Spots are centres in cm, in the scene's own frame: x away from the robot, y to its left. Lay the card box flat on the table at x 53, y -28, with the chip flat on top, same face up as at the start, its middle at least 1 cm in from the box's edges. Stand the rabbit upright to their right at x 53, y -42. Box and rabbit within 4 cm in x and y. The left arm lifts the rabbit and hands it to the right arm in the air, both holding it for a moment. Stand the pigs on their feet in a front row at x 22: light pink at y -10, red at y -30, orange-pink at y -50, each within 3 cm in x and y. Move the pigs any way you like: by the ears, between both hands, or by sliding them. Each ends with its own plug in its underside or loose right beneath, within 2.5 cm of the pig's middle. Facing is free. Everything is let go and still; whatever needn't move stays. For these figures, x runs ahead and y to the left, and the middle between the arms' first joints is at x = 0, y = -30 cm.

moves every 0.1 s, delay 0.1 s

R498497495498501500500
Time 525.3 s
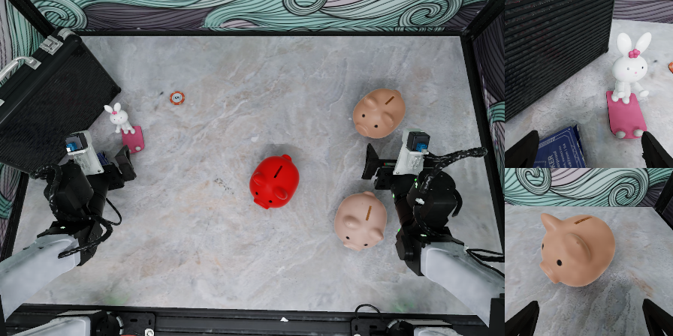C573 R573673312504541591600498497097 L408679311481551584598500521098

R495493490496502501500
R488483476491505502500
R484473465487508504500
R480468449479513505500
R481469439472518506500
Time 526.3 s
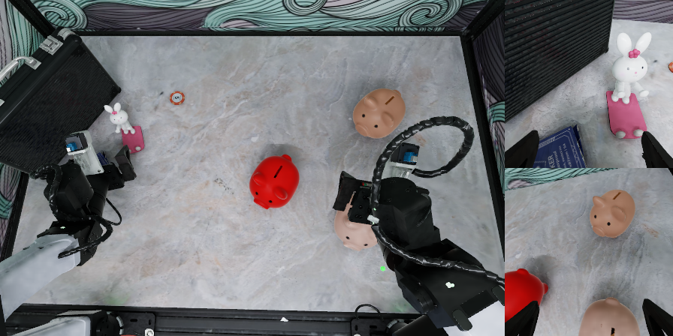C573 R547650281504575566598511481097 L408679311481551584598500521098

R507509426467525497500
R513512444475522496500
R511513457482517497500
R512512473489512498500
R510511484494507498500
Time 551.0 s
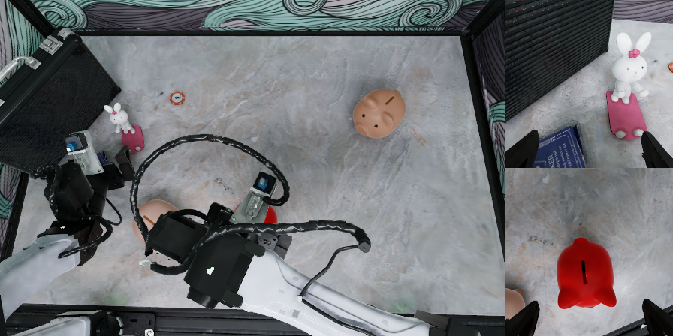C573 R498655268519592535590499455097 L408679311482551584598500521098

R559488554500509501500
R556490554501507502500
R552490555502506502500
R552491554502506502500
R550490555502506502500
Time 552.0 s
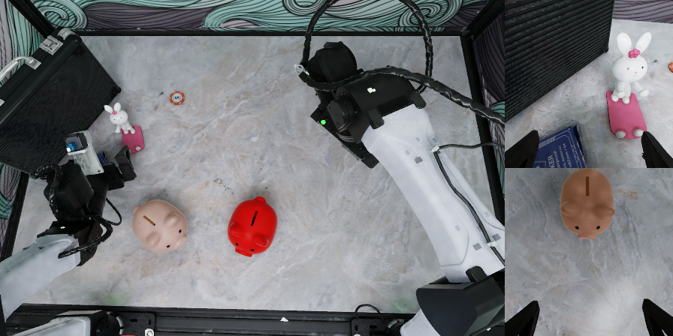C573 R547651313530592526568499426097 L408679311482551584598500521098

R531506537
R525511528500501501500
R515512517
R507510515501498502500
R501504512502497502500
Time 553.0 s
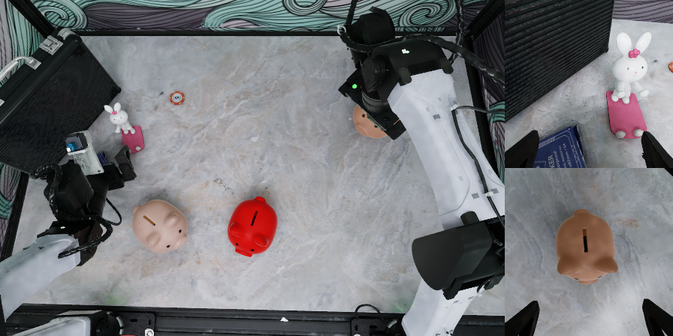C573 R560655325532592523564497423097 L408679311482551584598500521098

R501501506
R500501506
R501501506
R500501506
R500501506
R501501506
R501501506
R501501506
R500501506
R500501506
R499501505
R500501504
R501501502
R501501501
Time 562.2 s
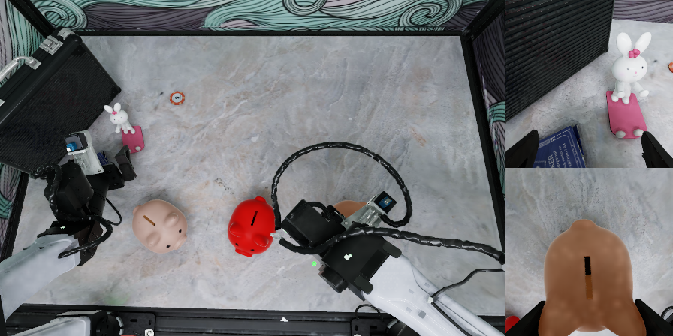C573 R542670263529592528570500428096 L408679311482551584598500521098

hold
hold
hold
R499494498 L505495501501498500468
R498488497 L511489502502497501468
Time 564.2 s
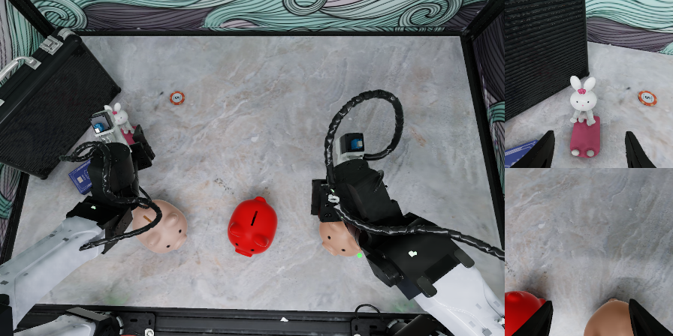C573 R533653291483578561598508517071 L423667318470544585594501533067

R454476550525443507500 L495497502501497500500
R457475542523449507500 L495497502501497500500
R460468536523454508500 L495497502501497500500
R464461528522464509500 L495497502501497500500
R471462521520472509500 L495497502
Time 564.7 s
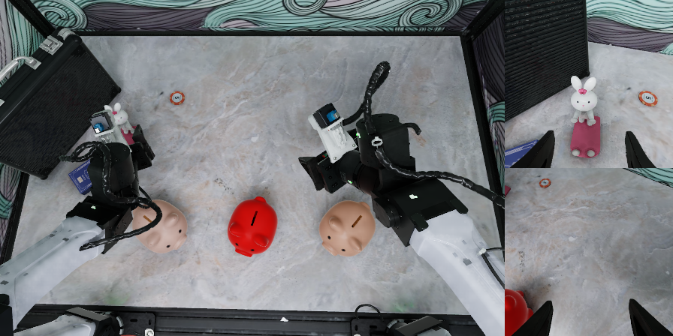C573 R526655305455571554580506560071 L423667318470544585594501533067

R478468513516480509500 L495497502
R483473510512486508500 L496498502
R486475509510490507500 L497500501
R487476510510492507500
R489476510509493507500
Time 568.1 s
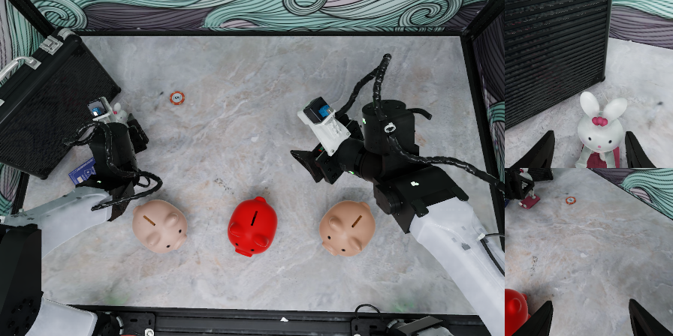C573 R521651307443564552568502573071 L414677330461545580590502542067

R494484506506496505500 L505496507503504499500
R494485506506497505500 L505498504502504499500
R494484506506497505500 L505498503501504500500
R494485506505497505500 L505499503501503500500
R494485506505497505500 L505499503501503500500
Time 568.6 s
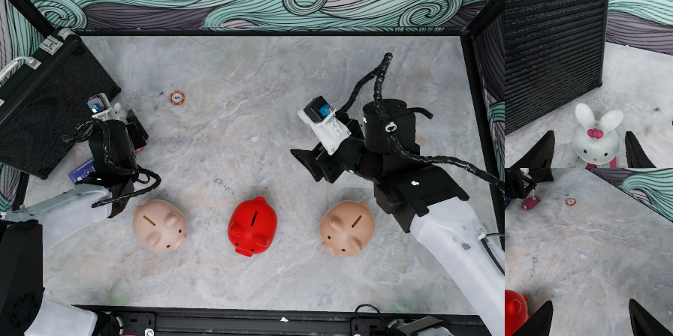C573 R521650308442563552568502573071 L414676331462544581591501542067

R494485505505497505500 L504499503501503499500
R494485505505497504500 L505499503501503499500
R494485506505497504500 L505499503501503499500
R494485506505497505500 L505499502501503499500
R494485505505497505500 L505499502501503500500
R494485505505497505500 L505499502501503500500
R494485506505497505500 L505499502501503500500
R494485505505497504500 L504499502501503499500
R494485506505497505500 L504499502501503499500
R494485506505497505500 L504500502
R494485505505497504500 L503499501
R494485506505497504500 L503500501
R494485506505497505500 L503500501
R494485505505497505500 L503500501
R494485505505497505500 L503500501
R494485506505497504500 L503500501
R494486506505497504500 L503500501
R494485506505497505500 L503500501
R494485505505497505500 L503500501
R494485505505497505500 L502500501
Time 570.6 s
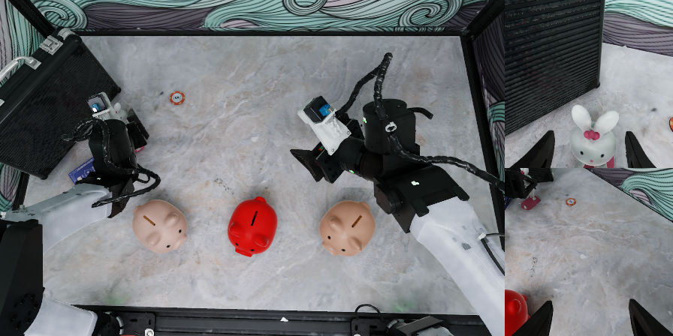C573 R521650308442563552568502573071 L415675332464544582592501540067

R494486506505497504500
R494485506505497504500
R494485506505497505500
R494485506505497505500 L500502499500500500494
R494485505505497504500 L500502499500500500494
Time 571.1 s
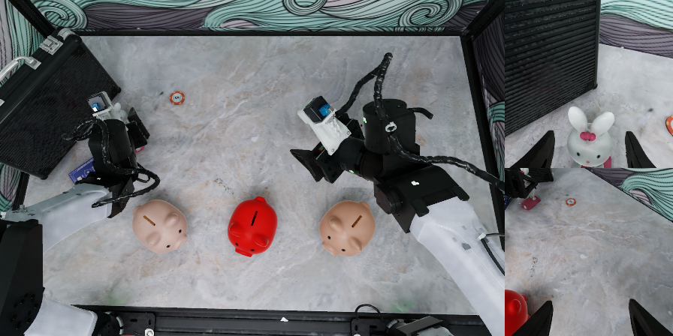C573 R521650308442563552568502573071 L415675332465543583592500539064

R494485505505497504500 L500502499500500500489
R494485506505497505500 L500502498499500500489
R494485506505497505500 L500502498499500501489
R494485505505497504500 L500502498499500501489
R494485505505497505500 L500502498499500500489
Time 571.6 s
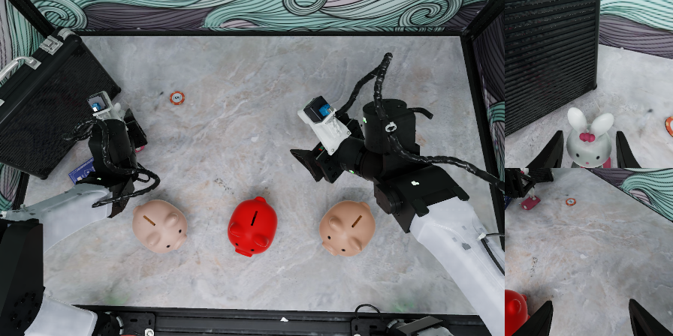C573 R521650308442563552568502573071 L415675333465543583592500539045

R494485506505497505500 L500502498499500500489
R494486506505497504500 L500502498499500500489
R494485505505497504500 L500502498499500500494
R494485505505497505500 L500502498499500500494
R494485506505497505500 L502496497499500500494
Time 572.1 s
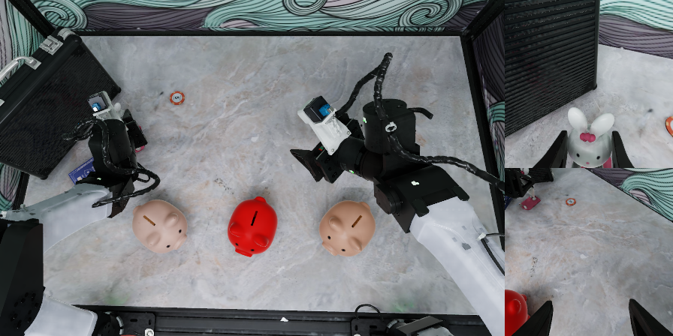C573 R521650308442563552568502573071 L415675333465543583592500539041

R494485506505497504500 L504489496499500500504
R494485506505497505500 L511475493
R494485506505497505500 L518462491
R494486506505497504500 L532458493501511500500
R494485506505497505500 L543460498504523499500
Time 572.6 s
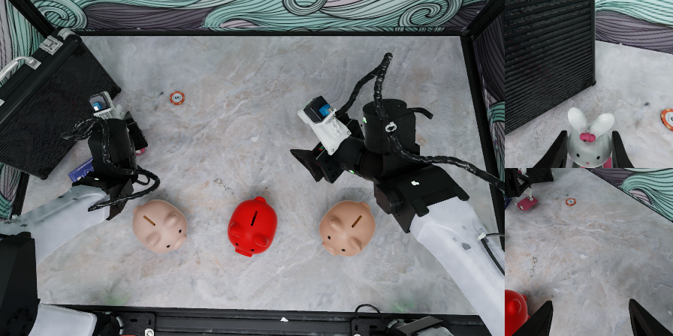C573 R521650308442563552568502573071 L420670330468545583593502536041

R494485505505497505500 L554473499503534499500
R494485505505497504500 L565485498501543500500
R494485505505497505500 L573491497500549500500
R494486505505497505500 L579487497502553500500
R490490508506493506494 L583483496504554499500
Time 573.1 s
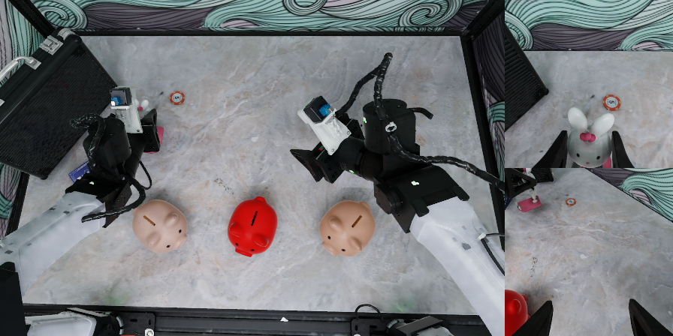C573 R521650308442563552568502573071 L439666330508547588600501490041

R486494512507489508494 L585481497504555498500
R475506520509479514490 L586482498504556498500
R466514526512471519492 L584486495503556498500
R459515528515464523500 L581489490502555498500
R454508526519461526500 L578490486501553498500
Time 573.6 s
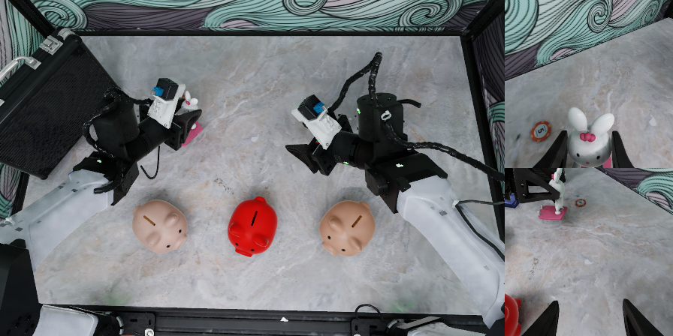C573 R515663314428557539553509584058 L467663332560545566574500433041

R454493522519469522500 L568491483501547498500
R456485517518478517500 L557492481500541498500
R465479510515486512500 L541494480499532498500
R470480506512490509500 L529496482498524499500
R481485502508492507500 L518497484498516499500
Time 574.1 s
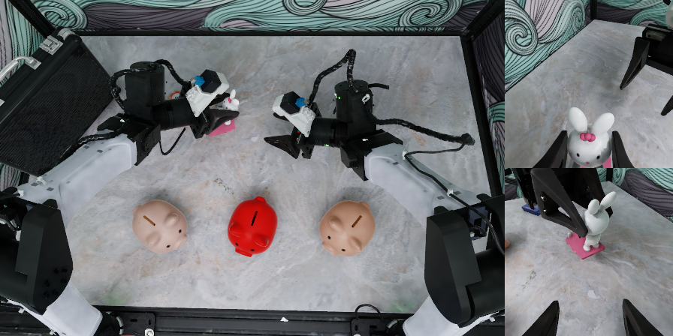C573 R504667321413542528533505594058 L485661331582544537541501409041

R489488502506494506500 L513496487498510498500
R493489502504495506500 L510495489499507498500
R494489501504496505500 L509494491499506498500
R494489501504496505500 L509494492500505498500
R494489501503496505500 L509494493500505498500
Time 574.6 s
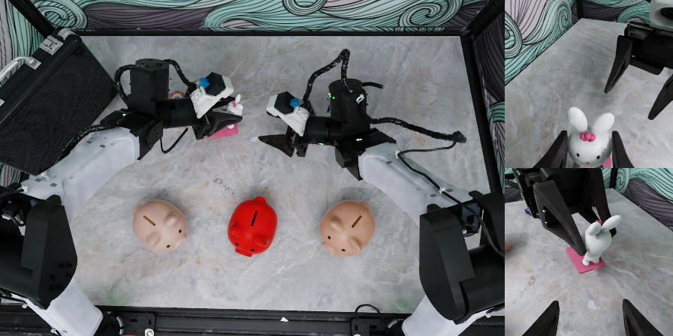C573 R501666322412539527531503595058 L486662329584545530534500406041

R495490500503496505500 L509493494500505497500
R495490500503496505500 L509493494500504497500
R495490500503496505500 L509493494499504497500
R495491500503496505500 L509494494500504498500
R495491500502496505500 L509493494500504498500
R495491499502496504500 L509493494500504498500
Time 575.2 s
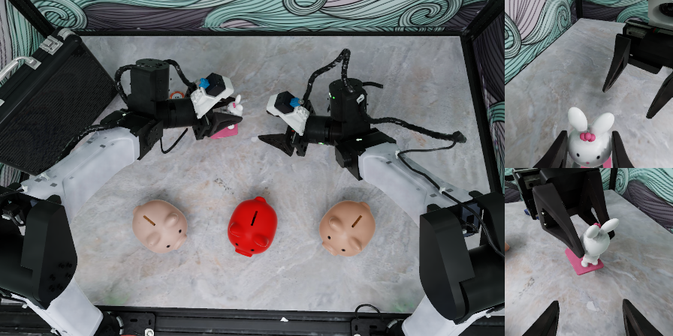C573 R501666322412539528531502595058 L487662329584545530533500406041

R495491499502496504500 L508493494500504498500
R495492499502496504500 L508493494500504497500
R495492499502496504500 L508494494499504497500
R495491499502496504500 L508493494499504498500
R495491499502496504500 L508493494500504498500
R495491499502496504500 L508493495500504498500
R495492499502496504500 L508493495500504497500
R495491499502496504500 L508493495500504497500
R495492500502496504500 L508493495500504497500
R496493500502496504500 L508493495500504497500
R496493500502497504500 L508493495500504497500
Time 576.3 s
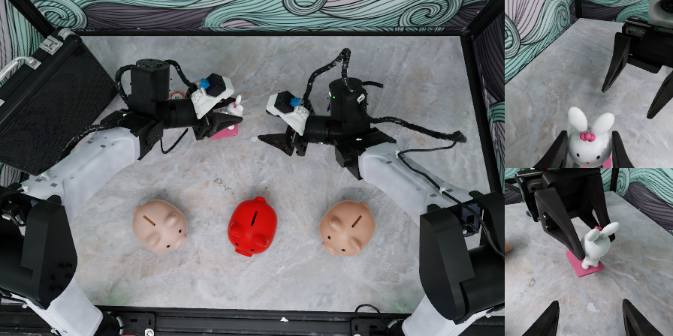C573 R501665322411538527530502595058 L487662328584545529533500405041

R496495500502497503500 L508494496500503498500
R497495500502497503500 L506494497
R497495500502497503500 L503496499
R497495500502497503500 L501497500
R497495500502497503500 L500497501
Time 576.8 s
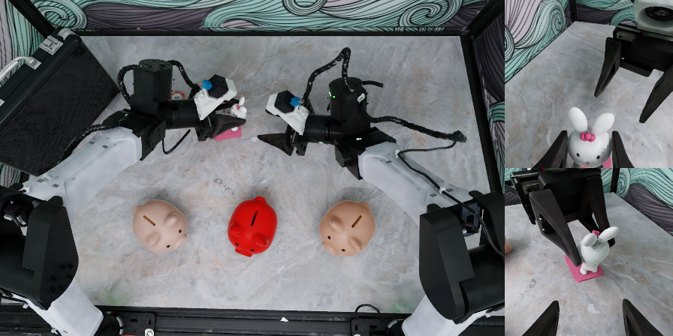C573 R501665322411538526529502596058 L489661327586544527530499405041

R497495500502497503500 L500497501
R492498502502497503500 L500497501
R487501504502498502500 L500497501
R476506507 L500497501
R466510508 L500497501
R463512511 L500498501
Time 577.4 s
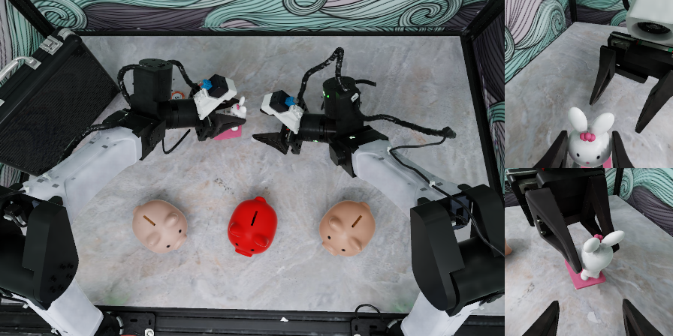C573 R496666323410536524526502596058 L489661327586543527530500405041

R465512513
R476507512501503500500
R484503512501504500500
R493500509501504500500
R497499508501503500500
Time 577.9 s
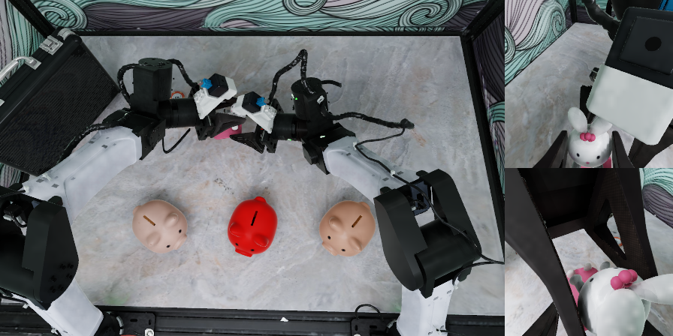C573 R484671325409535522525502597058 L489660327586543527530500405041

R499500506501503500500
R499500505
R500500504501502500494
R500501504501502500494
R500501503501502500488
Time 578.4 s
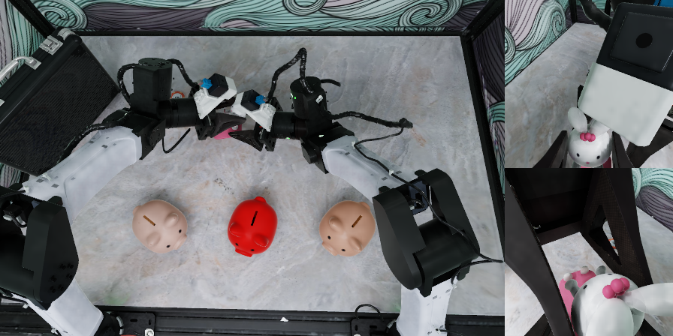C573 R484671326409535523525502597053 L489660327586543527530500405041

R500501503501502500488
R500502503501502499488
R500502503500502499488
R500502503500502499488
R500502502500502499488
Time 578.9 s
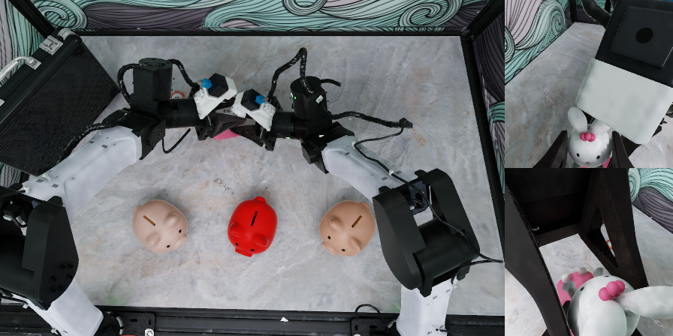C573 R484670326409535524526502597034 L489661327586543527530499405041

R499502501500501500488
R499502502500501500494
R499502502500501500494
R499502501499501500494
R499501501499501500504
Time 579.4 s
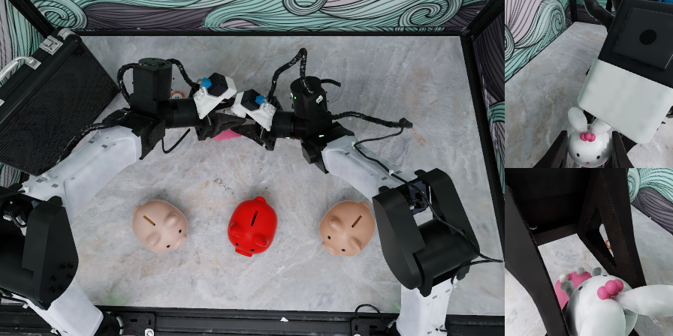C573 R484670327409535524526501597032 L489661327586544527530498405041

hold
hold
R499502501
R499502501
R500502501
hold
hold
R500502501
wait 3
L500499500501501500528
L500499500501501500528
R500499501501501500504 L501501497497500500517
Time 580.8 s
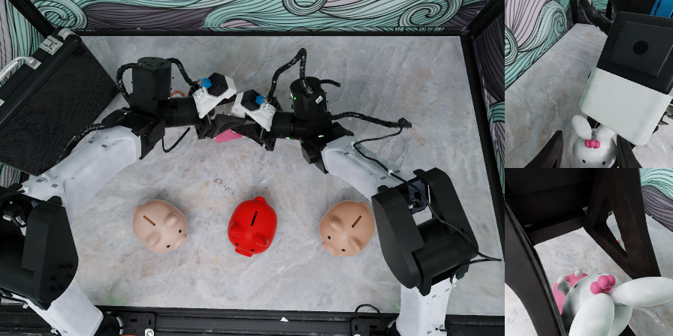C573 R484672326410536524527504596028 L488659329586542529530504405067

R499495502 L501505493494500499500
R499494501503500500500 L501505494493500499500
R499494500504499500500 L500505494493499499500
R499494500504499500500 L494503492493499499500
R498493500504499500500 L488500490493499500500
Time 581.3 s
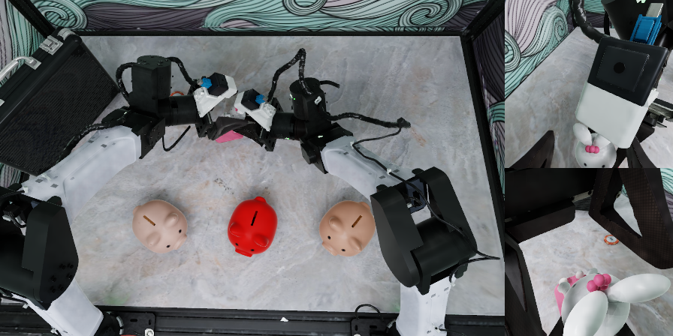C573 R484673327410536525528504596028 L489659329586542529529505404067

R498494499504499500500 L471492484492499500500
R498493499504499501500 L455485477492499500500
R499493499504499501500 L434486469490494503527
R499493500504498501500 L423492462489490506527
R506494502504499501500 L421508454485486511515
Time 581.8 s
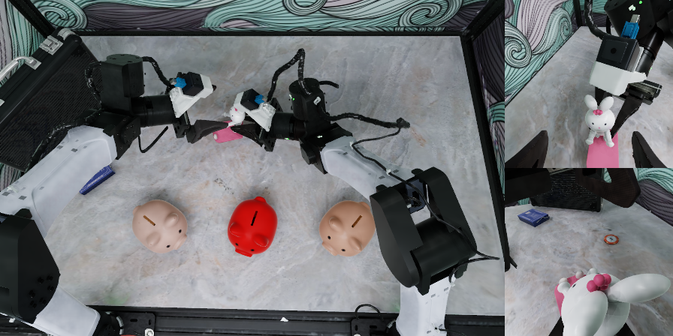C573 R484673327410537525528504596028 L472653325584543534533508406093

R512494505504499501500 L423521450483484513500
R530496513504500501500 L423530450481482516500
R547498520504500501500 L422535451481480517500
R567501527503500500500 L421535451481479518500
R575503529503500500500 L421535449481478517500
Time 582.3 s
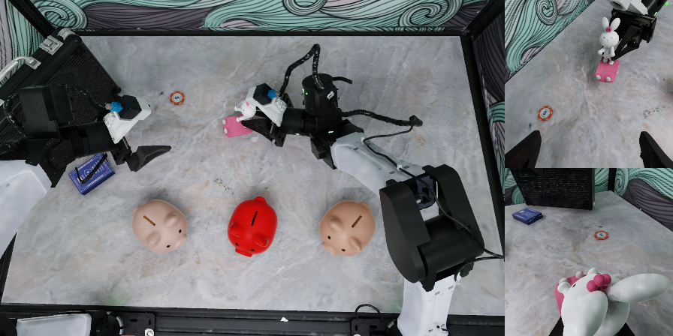C573 R493673332411536528532504595028 L444656314568558545550509414094

R573503527503498501500 L421534448481478517500
R568503522504496501500 L422533447481479517500
R555504515503494501500 L429533449482480515500
R545505509503494501500 L437532450482481514500
R526512500502493502500 L453535458484484511500
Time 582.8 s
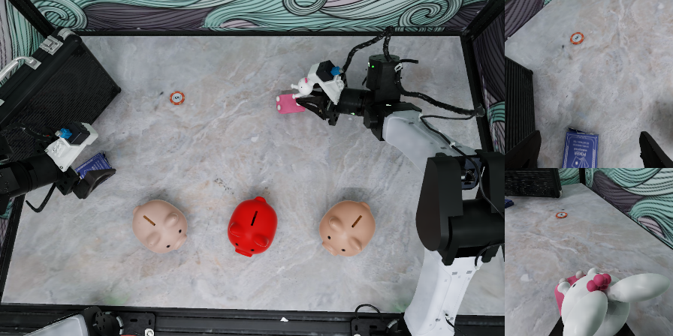C573 R525676346414537536540503592028 L411663303539575554569516429094

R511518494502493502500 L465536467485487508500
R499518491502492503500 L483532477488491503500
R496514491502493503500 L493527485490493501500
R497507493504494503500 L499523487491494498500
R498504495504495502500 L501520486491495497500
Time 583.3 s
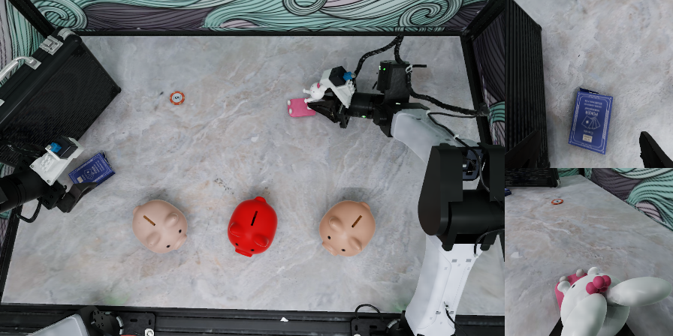C573 R531684347413537533538504593028 L399670298524581553573520435094

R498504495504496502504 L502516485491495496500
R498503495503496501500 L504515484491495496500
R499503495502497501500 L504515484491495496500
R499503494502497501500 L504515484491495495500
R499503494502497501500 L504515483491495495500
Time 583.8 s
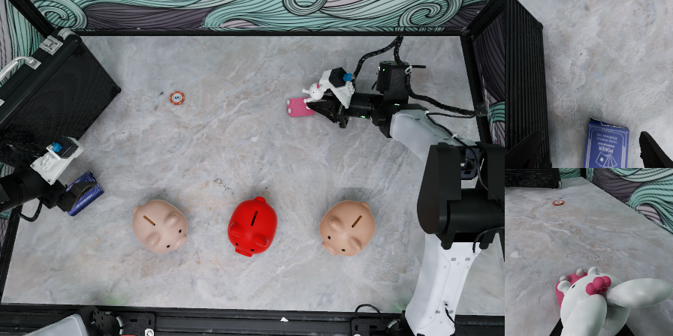C573 R530684347413536533537503593027 L398671299523581554573522435094

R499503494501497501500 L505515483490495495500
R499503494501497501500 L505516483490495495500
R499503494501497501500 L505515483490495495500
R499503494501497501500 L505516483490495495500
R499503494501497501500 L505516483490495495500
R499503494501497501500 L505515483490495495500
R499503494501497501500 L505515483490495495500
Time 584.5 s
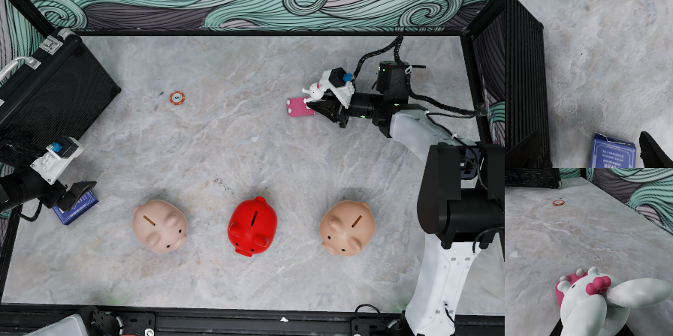C573 R530684347413536533536502593027 L398671299523581554573522436094

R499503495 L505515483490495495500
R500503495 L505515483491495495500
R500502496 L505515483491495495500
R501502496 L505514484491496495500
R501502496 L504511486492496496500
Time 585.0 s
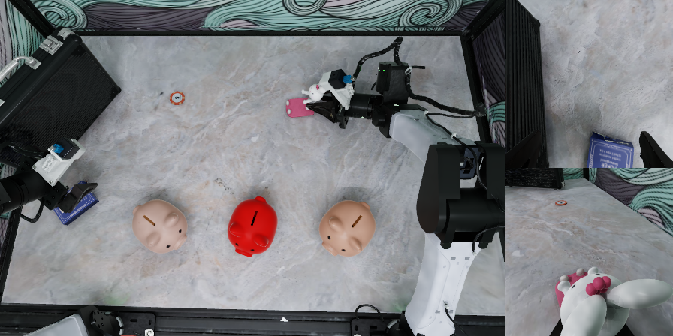C573 R530684347412535532535501594027 L399672298523582553573521435094

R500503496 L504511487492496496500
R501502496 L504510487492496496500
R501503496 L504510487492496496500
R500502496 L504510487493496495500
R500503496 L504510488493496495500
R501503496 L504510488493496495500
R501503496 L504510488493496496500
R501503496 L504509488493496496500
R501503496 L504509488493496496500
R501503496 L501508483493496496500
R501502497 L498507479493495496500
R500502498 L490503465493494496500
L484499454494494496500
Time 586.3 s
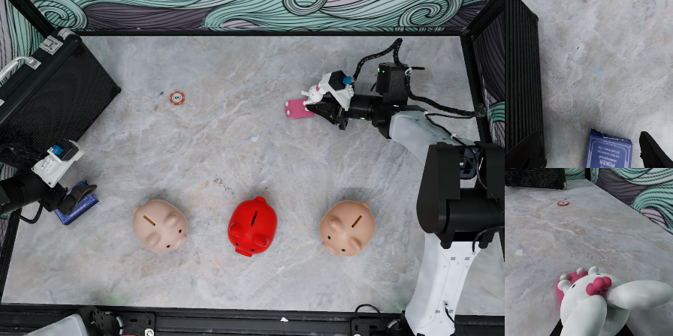C573 R530684346411534531534501594027 L397673296523583551575519436094

L482496448495495496500
L487496448496497495500
L497504458496499493500
L504511466496500492500
L511514480496501492500
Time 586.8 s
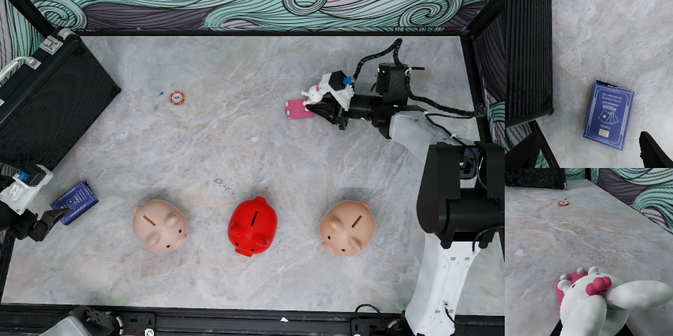C573 R530684346411534531534501594027 L385671282516584552579521442094

L514513488497501493500
L514510493497500493500
L513508493497499493500
L512506493497499493500
L512506493497498493500
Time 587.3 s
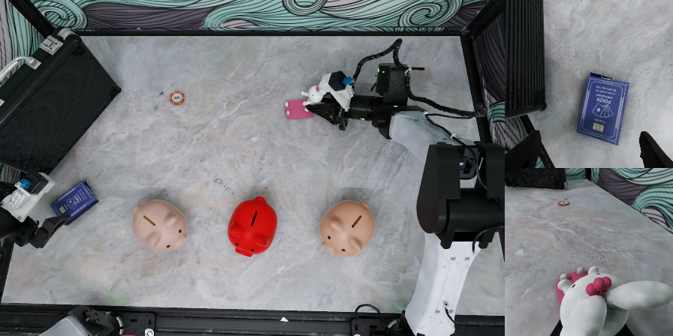C573 R530685346411534531533501594027 L385674280517584551578520441094

L512506493497498493500
L512506493497498493500
L512506492497498493500
L512506492497498492500
L511504493497498493500
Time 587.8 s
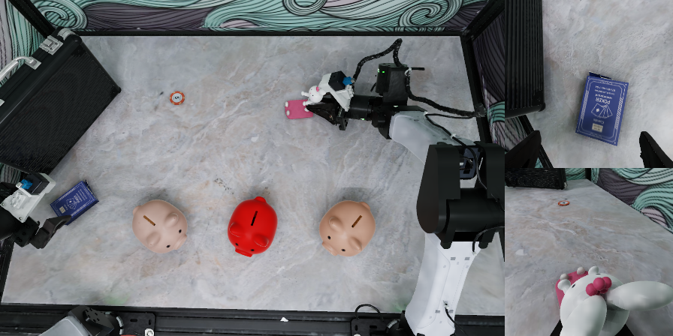C573 R530685346411534531533501594026 L385674280518584551578519441094

L509502495498498494500
L509503494498498494500
L509503494497498494500
L509503494497498494500
L509502494497498494500
L509502494497498494500
L509502494497498494500
L508502495498498494500
L508502495498498494500
L507502495498498495500
L507502495498499495500
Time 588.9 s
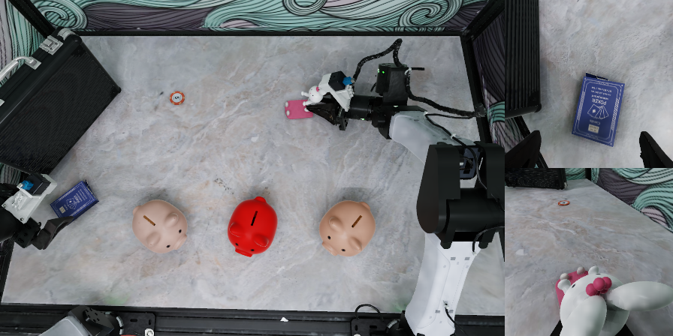C573 R530685346411534531533502594026 L386674279519584550578518440094

L507502495498499495500
L506502496498499496500
L506502496498499496500
L506502496498499496500
L505502496498498496500
L505508497497496495500
L504513497497493493500
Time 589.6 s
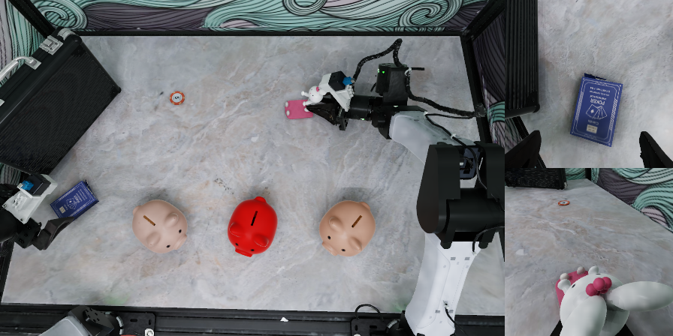C573 R530685346411534531533502594026 L386675279520584550579517441094

L504525501496489492500
L505533504495487491500
L505534510496490493500
L504530514498492496500
L500521514500494499500
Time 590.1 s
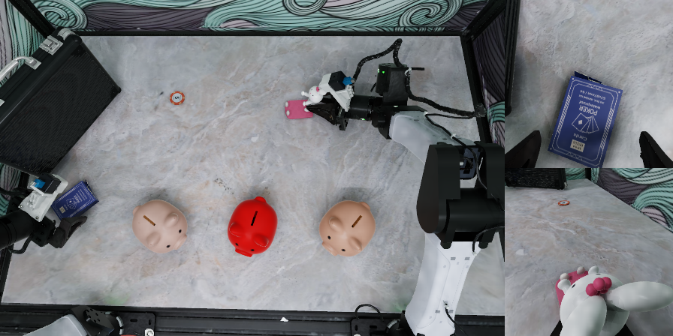C573 R530685346411534531533502594026 L390686281524585547585506447094

L498515510500495501500
L496509506500496501500
L497506502499497501500
L498505498498497500500
L500505496497497500500
